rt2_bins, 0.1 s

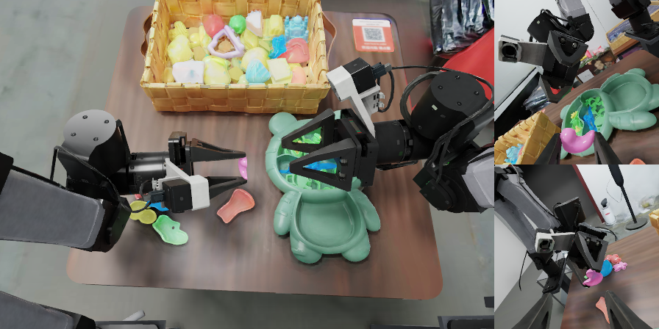R 240 16 159, -10 99 -1, 85 8 -52, 54. L 234 94 124, 8 -99 -7, -78 -1 -62, 33. Camera 39 81 573, 41 0 -91, -1 -100 0

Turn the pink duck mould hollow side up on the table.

0 128 129 128 128 128 128 106 128 127 129 127 127 127 172
